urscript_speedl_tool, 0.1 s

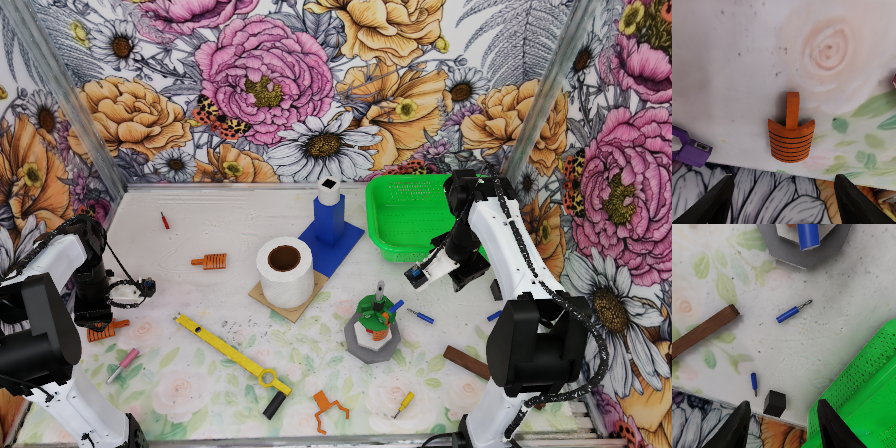R 234 701 455, 0 100 1, -46 -1 89, 49. L -515 810 433, -25 97 -6, 30 2 -95, 73. Camera 876, 0 76 65, 100 0 0

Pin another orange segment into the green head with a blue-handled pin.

speedl(in_tool([0.000, 0.000, 0.000, 0.00, 0.00, 0.00]), a=5) # right
rq_move(116) # right
speedl(in_tool([-0.003, -0.003, -0.004, 0.00, 0.00, 0.00]), a=5) # left
rq_move(52) # left
